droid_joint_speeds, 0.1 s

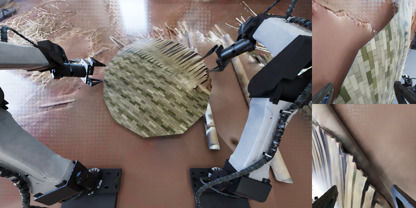R joints -17 149 138 -68 -30 29, 544 -302 70, 31 43 -84, -59 -61 -53, 83. L joints 22 126 86 -28 44 -32, 486 302 58, 52 -54 -66, 47 -47 75, 93. Camera 103 -1 451, 44 0 -90, 0 -100 0

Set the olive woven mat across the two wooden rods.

[-0.02, -0.40, -0.42, 0.02, 0.09, -0.14, 0.25, -0.02, 0.02, 0.05, 0.00, -0.03, 0.01, 0.00]
